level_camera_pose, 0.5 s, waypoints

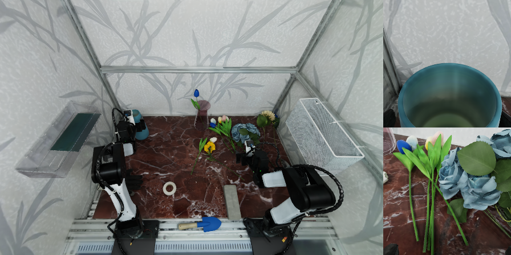R 319 802 489, -7 42 91, 98 -12 14, 94. L -346 700 653, -10 13 99, 99 0 10, 92. Camera 882, 0 77 64, 100 0 0
R580700372493542591598488514094 L414675413490513599599500510092

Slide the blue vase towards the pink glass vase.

L414680418490517598599500510093
